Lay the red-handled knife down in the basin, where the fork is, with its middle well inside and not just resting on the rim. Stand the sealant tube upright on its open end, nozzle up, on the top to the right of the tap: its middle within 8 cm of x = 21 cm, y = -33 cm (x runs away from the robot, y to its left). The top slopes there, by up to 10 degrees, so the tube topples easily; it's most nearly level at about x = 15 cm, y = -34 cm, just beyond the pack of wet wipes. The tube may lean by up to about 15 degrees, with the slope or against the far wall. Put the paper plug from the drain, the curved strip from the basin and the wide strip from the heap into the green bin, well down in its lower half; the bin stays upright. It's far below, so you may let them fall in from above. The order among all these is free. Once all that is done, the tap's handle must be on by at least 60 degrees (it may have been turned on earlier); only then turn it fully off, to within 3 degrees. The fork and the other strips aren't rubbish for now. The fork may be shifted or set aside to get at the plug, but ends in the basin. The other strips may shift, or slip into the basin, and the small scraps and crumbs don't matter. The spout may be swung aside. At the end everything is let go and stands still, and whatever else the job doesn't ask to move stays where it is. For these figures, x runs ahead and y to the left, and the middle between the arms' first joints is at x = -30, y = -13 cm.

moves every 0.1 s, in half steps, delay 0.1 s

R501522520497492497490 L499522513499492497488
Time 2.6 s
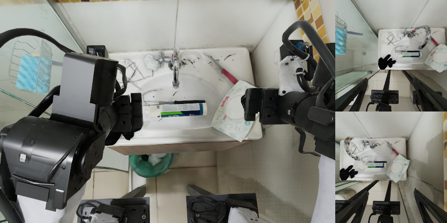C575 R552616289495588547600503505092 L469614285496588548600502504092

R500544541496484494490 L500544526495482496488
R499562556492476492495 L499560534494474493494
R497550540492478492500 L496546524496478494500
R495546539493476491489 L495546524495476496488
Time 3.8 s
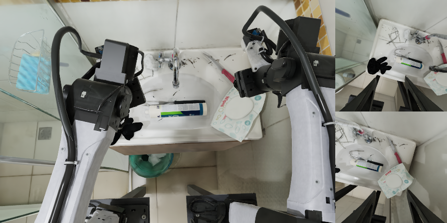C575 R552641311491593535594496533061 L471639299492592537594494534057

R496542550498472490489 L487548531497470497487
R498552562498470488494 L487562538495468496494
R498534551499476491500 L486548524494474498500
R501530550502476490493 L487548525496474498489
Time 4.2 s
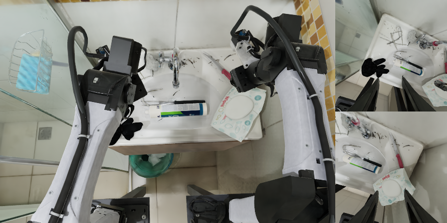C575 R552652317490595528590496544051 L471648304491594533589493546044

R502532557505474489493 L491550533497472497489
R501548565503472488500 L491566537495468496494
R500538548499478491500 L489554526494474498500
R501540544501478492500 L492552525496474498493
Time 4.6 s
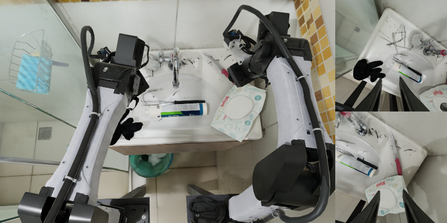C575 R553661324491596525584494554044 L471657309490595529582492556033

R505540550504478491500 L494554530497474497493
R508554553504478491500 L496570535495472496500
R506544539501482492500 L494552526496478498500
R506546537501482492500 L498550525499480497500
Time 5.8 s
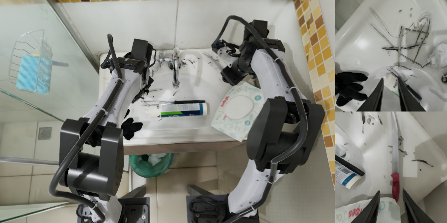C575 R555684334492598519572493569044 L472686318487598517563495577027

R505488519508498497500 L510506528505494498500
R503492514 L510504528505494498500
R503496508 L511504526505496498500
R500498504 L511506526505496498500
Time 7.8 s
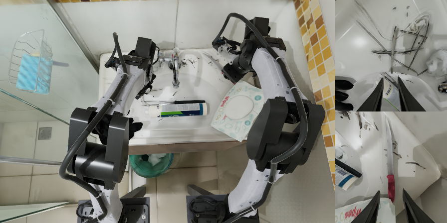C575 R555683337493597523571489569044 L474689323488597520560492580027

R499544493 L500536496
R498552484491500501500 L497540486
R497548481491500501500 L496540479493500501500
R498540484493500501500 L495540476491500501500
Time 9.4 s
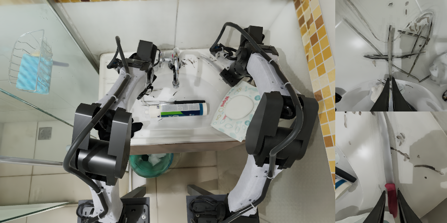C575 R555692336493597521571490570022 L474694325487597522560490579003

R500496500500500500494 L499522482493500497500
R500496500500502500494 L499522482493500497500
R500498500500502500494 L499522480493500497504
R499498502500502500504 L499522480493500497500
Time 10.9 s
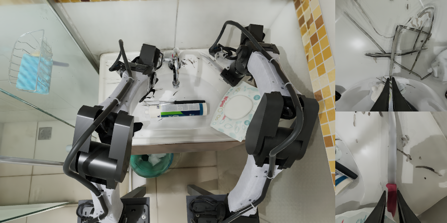C575 R554690336492598520563489577020 L476694319485596523562491578003

R487462527518436499500 L502456416508540516500
R474460515513434501500 L491432438519546517500
R463458506510434502500 L486422449522548515500
R470466509510448502500 L487438469514536512500
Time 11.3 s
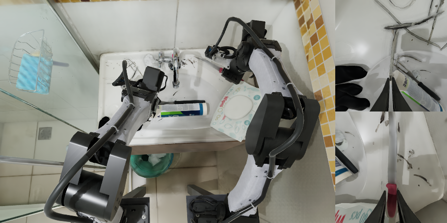C575 R552687337487597520544487589020 L477691306485595528575492565003

R464466509510452502500 L489444474511536511500
R459464505507452503500 L491450475508536508500
R457464504506454502500 L492446473508536506500
R468470510507464503500 L495454485507528503500
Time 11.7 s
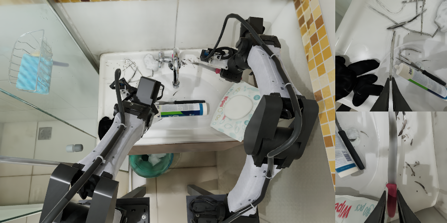C575 R547683336482597516523488597020 L475684300487592536587493549003

R480480511509474504500 L497462486504526502500
R489488511507482503500 L497468481502522501500
R491490507506486502500 L497466481503520499500
R493490506505488504500 L495466485503518499500
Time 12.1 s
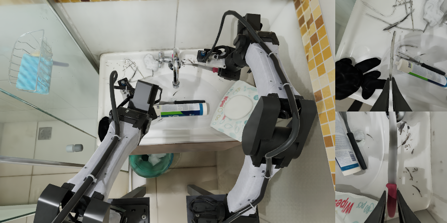C575 R545682337481597516518487598020 L475680298490592538592494539003

R493490506505488504500 L493468486503518499500
R492492508506490502500 L493470486503516499500
R496494505504494502500 L493470486503516499500
R497496501 L496472490503514497500
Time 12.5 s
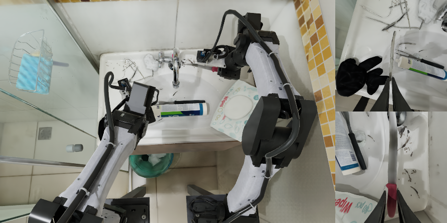C575 R545681337479596517514486598020 L475678296492592538594494534003

L495478491503510497500
L497482492503506499500
L496484494
L496484494
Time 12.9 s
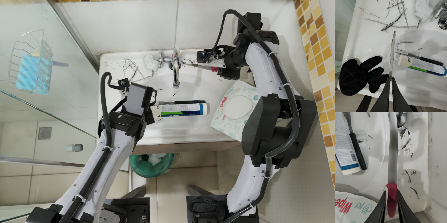C575 R544681337479596517512485598020 L475677296494592538595494530003

L497484497
L497484497
L497486497
L497492497
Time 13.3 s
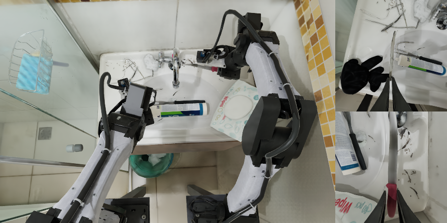C575 R544681337479596517512485598020 L475675295494592540595494529003

hold
hold
hold
hold
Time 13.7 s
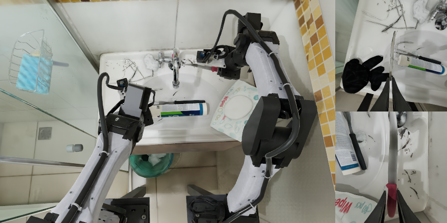C575 R544681337479596517512485598020 L474675295495592540596493529003

hold
R478514491498494499500 L498500490498512499500
R451528482496488498500 L497500481497526501500
R443536476496486498500 L498500480499532502500
R439548464492486499500 L501500477499538502500
R442550461493486497500 L502502475498542504500
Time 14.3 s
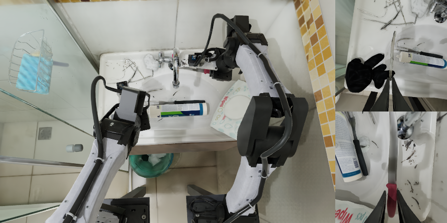C575 R535685335478596515505486599020 L473675291499592539598494517003

R452542465494488498500 L502500479498540504500
R451546462494488498500 L503500477498544504500
R452550463495490496500 L502502475498546504500
R463544463494492498500 L503502477499540502500
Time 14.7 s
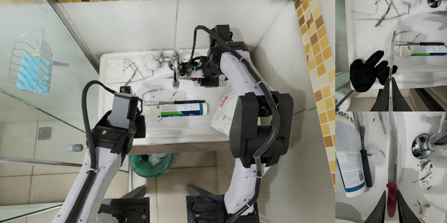C575 R525692331477597512497487599020 L472675287504592538600496498003

R464550461494494498500 L503502477497544501500
R461564454492494499500 L503502473497548503500
R463562452490496498500 L505502478499540502500
R465568449485496500500 L507500477499544502500
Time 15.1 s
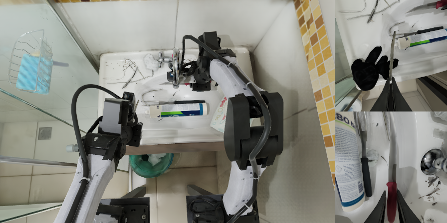C575 R519696329478597513492484598020 L471675283510593535598497478003

R473572456485498500500 L505500472499550502500
R484572470489500500500 L503502467499556502500
R488576467487502499500 L503502467499560502500
R495564465486502498500 L505504467499562502500
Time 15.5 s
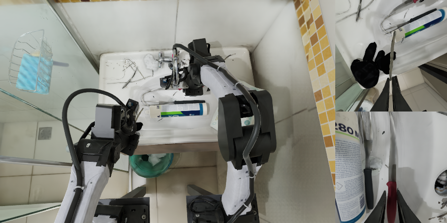C575 R515702328477597513490485598020 L469676277516594529590498457003

R500550470487502499500 L505508467501564503500
R505542472487502499500 L506510466501564503500
R505540472489502500500 L504510463501564503500
R505540472489502500514 L504512465501564503500
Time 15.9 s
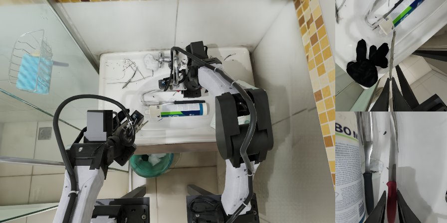C575 R514703327477597512490485598020 L468677270521595522574498433003

R505540472487502499513 L503514467501564503500
R505532478490502498508 L503516467501564503500
R503520486494502500500 L504518465500564500500
R507480488 L504520465499564502500
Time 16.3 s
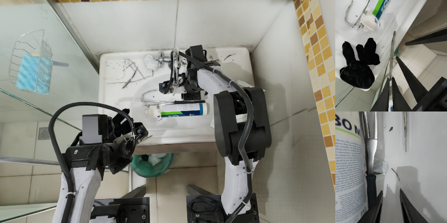C575 R515708324478597508491490599032 L467680264524596514552499414003

R512448487 L504522465499564502500
R517424479507502499500 L503524462497562501500
R521400476519504497500 L501526461497560501500
R519410486519504497500 L501518472498544499500
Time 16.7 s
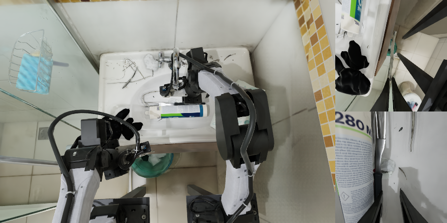C575 R516703318478597505491492599032 L466683258525597506524500403003

R522432472527510492512 L502512486498528499500
R528456453533514488512 L502506494498516499500
R531466450528516485506 L503506497496508498500
R524464447529516482510 L503506497
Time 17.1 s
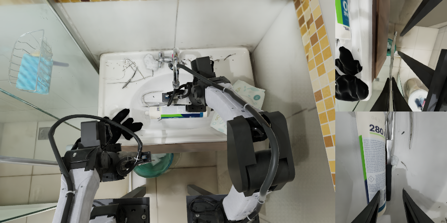C575 R519696310481596520495479598044 L466683257525597504513501401003

R519468443533518479510 L503506497
R516468455527516481505 L503502499
R498462469520516472509
R478462474516516461509
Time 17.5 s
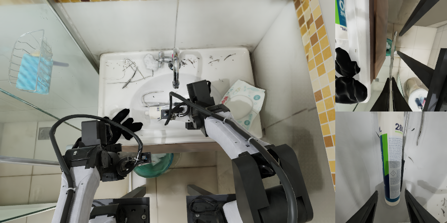C575 R519695301490595531498469595058 L466684256525597502512499401003

R458464476506514453510 L504498502501500498520
R456464497504516454506 L504498502501500498520
R470468516506514470500 L502498501501500498512
R477490529501512481500
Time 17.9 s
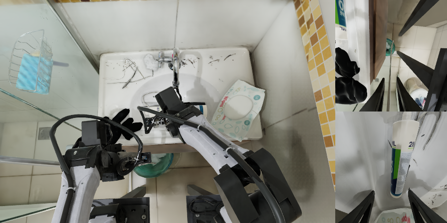C575 R510692295512595528492473596067 L466684256525597502512499401022

R481496535496510488500
R472500541495506491500
R477494536500502494500
R479490535503502497500
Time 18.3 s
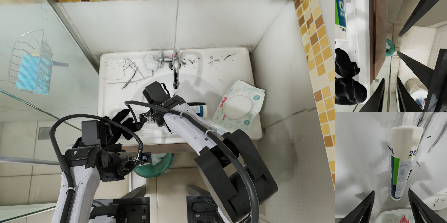C575 R508695297518596520494480598067 L467684256526597502512499401022

R481490531501500498500
R481492531
R481492529500500500500
R482492527500500500500
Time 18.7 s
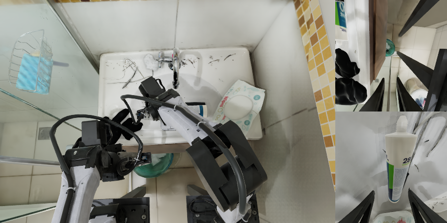C575 R506696300520596517494484598067 L467684256526597502512499401022

R481492529500500500500
R482492527499500502500
R486490523
R490488520
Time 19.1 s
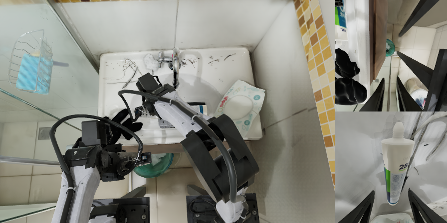C575 R504697302520597515494486599067 L467684256526597502512499401022

R495486517
R495486517
R495484517
R497484518
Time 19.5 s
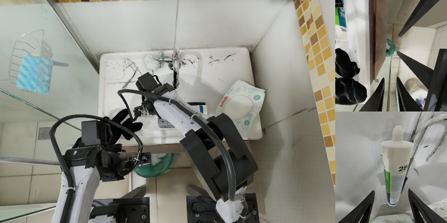C575 R503697302519597514494487599067 L467684256526597502512499401022

R498488516
R501492509
R500496504
hold
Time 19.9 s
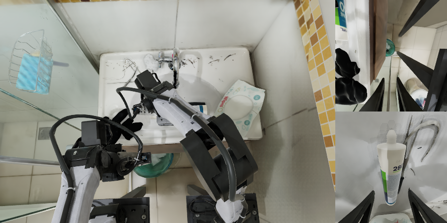C575 R503696303519597515494485599067 L467684256526597502512499401022

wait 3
R505514504
R507528505
R511538505
R516542502
R520542498
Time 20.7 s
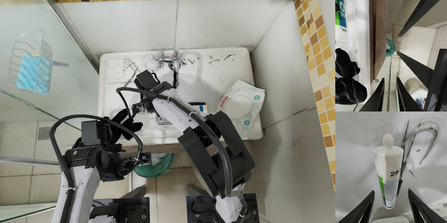C575 R501699305518597517494484598067 L467684256526597502512499401022

R524544495495500496500
R525546491495500496500
R525546491495500496500
R524536488493500495500
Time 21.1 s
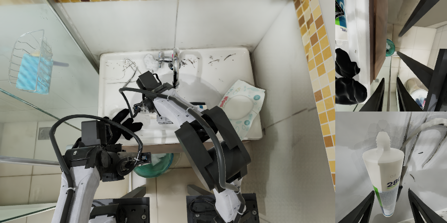C575 R502704307517597518494483598067 L467684256526597502512499401022

R522524488493500495500
R518516488
R517514490
R517514490497500497493
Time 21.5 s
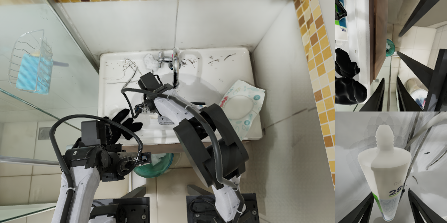C575 R503706307518597517494484599067 L467684256526597502512499401022

R517514490497500497493
R515512491497500497486
R509506493499500497486
R503504497501500498486
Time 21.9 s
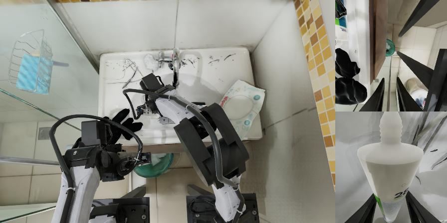C575 R505707305519597515494486599053 L467684256526597502512499401022

R503500499500500500486
R503500499500500500493
R503500499500500500493
R503500499500500500493
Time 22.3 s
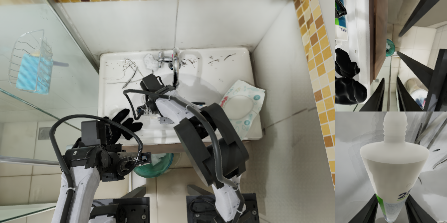C575 R505707305519597515494486599049 L467684256526597502512499401022

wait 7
R503484499
R503468499
R502450496
R501434498
R500418496507500503490
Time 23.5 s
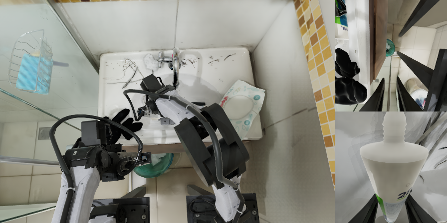C575 R507706302522597511493490599049 L467684256526597502512499401022

R498406495512500507490
R499400487514500508490
R500406478512500507490
R495428487510500506490
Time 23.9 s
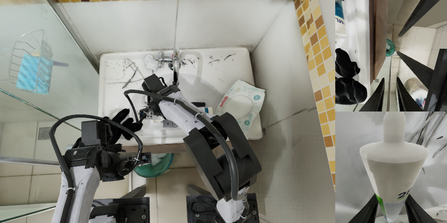C575 R509698299521597512493490599049 L467684256526597502512499401022

R490448498510502506490
R489462506509502504490
R490464504509502504490
R490464504509502504490
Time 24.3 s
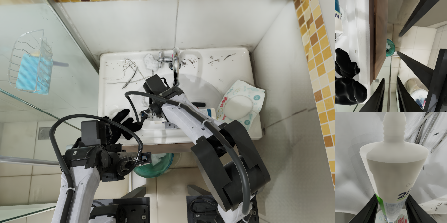C575 R509695298521597512493489599048 L467684256526597502512499401022

R490464504509502504490
R489468506507500503490
R491478507506500502490
R492488508
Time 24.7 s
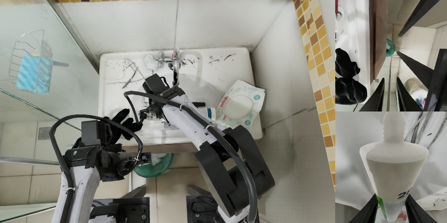C575 R509692298520597514494487599048 L467684256526597502512499401022

R494492508
R494492508
R494492508
R494492508
R495494507
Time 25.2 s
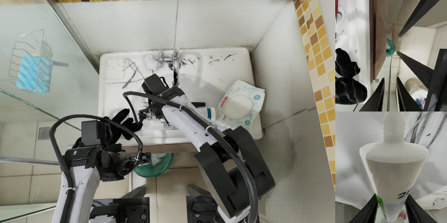C575 R509691298520597515494486599048 L467684256526597502512499401022

R498496506
hold
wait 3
R493476486506506511490
R485450474511512520490
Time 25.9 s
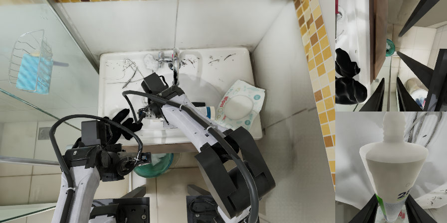C575 R508689299519597516495484599048 L467684256526597502512499401022

R484444465512514522490
R482448456510518528490
R485458446507522529490
R489478452501518524490
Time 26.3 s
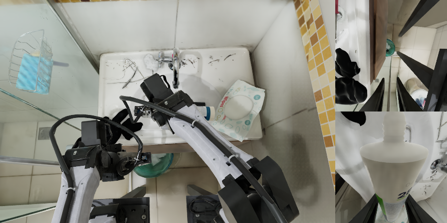C575 R505675296507596528505472596048 L467684256526597502512499401022

R492478462506520528490
R497480464507522531490
R503478471512524535490
R503476482516524539490
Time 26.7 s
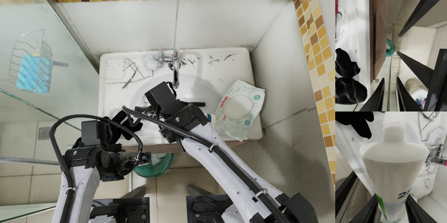C575 R504668293498593536517465592048 L467684256526597502512499401022

R512488487516524539490
R521498491514524538490
R529502499513524538490
R528504501514522538490
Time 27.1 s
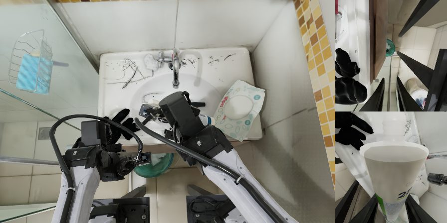C575 R506660293482583553538455581048 L467684256526597502512499401022

R525504502514520538490
R525504502514520538490
R524504504514518538490
R523504503516518541490
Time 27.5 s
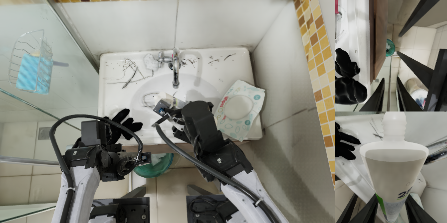C575 R511656295476571567554452570048 L467684256526597502512499401022

R523504503516518541490
R521504502516518541490
R523504503516516541490
R522504505516516541490
